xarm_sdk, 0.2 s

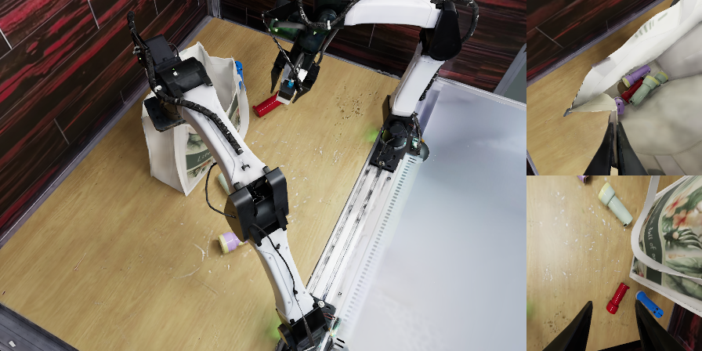R 277 -159 206, 23 28 -93, 95 14 27, 54. L 449 64 254, 45 -23 -86, -53 -85 -5, 3. Camera -17 518 969, 25 -48 -84, -89 -46 0
right.set_servo_cartesian([276.9, -159.1, 206.1, 163.7, -13.5, 102.5])
right.set_gripper_position(518)
left.set_servo_cartesian([449.3, 63.6, 253.9, -177.0, -30.1, -33.5])
left.set_gripper_position(26)

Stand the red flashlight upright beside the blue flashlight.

right.set_servo_cartesian([264.7, -167.6, 178.3, 163.5, -11.5, 101.1])
left.set_servo_cartesian([440.4, 87.7, 278.9, -176.5, -30.3, -25.6])
left.set_gripper_position(0)
